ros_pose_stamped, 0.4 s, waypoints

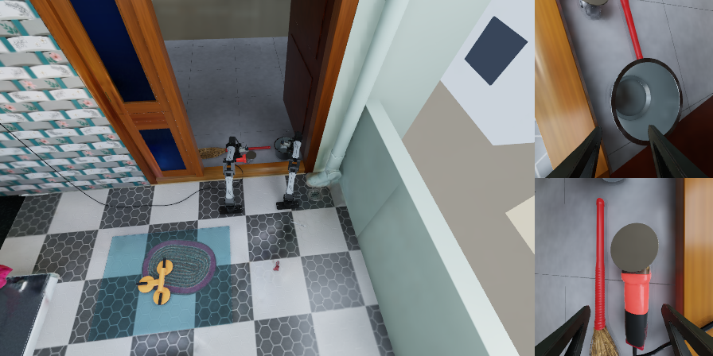R -529 -127 156, -37 43 -82, 91 2 -41, 92. L -499 308 208, -42 -37 -83, -90 26 34, 61. Camera 1100 -102 2051, -57 8 -82, 11 99 3
right_pose: {position: {x: -0.5289, y: -0.1268, z: 0.1558}, orientation: {x: -0.702, y: -0.647, z: -0.008, w: 0.298}}
right_gripper: {position: 0.0920}
left_pose: {position: {x: -0.4990, y: 0.3080, z: 0.2081}, orientation: {x: 0.606, y: -0.738, z: 0.009, w: 0.295}}
left_gripper: {position: 0.0608}

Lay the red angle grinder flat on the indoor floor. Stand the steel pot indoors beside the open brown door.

finished: true
